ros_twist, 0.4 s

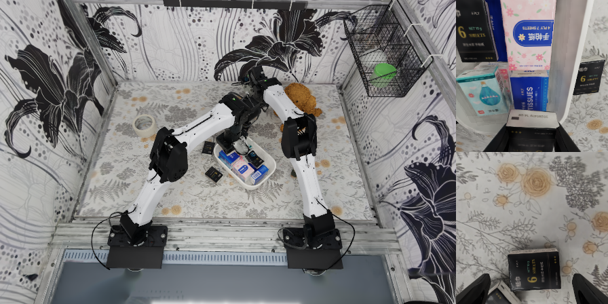R 556 -99 56, 36 20 -91, 44 -90 -2, 82. L 306 -16 115, 2 4 -100, -68 73 1, 42. Camera -191 -4 940, 50 0 -86, 1 -100 1

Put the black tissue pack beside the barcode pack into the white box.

right_twist: {linear: {x: 0.006, y: 0.000, z: -0.049}, angular: {x: 0.00, y: 0.00, z: 0.05}}
right_gripper: {position: 0.082}
left_twist: {linear: {x: -0.007, y: 0.003, z: -0.072}, angular: {x: 0.01, y: 0.01, z: 0.00}}
left_gripper: {position: 0.031}
